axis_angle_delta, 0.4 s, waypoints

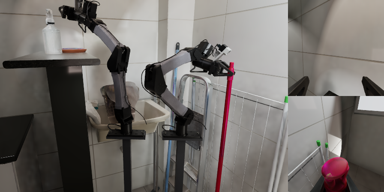R -43 -360 348, -57 -78 -26, -80 60 -2, 27. L 228 509 670, 50 78 37, 85 -53 -1, 92. Camera -948 10 476, 96 4 -26, 5 -100 0

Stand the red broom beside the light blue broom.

right position: 10.1 1.8 -0.9; rotation: 0.04 0.03 1.00 24.5; gripper: 0.0
left position: 0.0 0.0 0.0; rotation: 0.44 0.62 0.65 0.1; gripper: 9.2
